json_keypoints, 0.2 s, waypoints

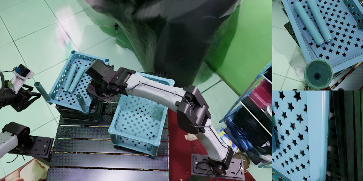R 199 135 139, 10 57 -82, -15 -80 -58, 12. L 139 324 235, 58 -39 -72, -56 -83 0, 42. Camera -216 -87 984, 48 5 -88, 11 -99 0
{"right": {"points": [186.8, 67.2, 236.6, 201.0, 148.4, 147.9, 196.3, 122.5, 129.3]}, "left": {"points": [70.0, 370.7, 320.7, 122.1, 298.0, 234.9, 156.8, 349.8, 234.7]}}

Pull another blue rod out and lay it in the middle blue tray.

{"right": {"points": [186.8, 67.4, 236.7, 200.1, 143.6, 144.4, 197.2, 127.6, 132.9]}, "left": {"points": [77.1, 366.2, 322.6, 134.1, 291.6, 241.4, 168.9, 344.5, 241.9]}}
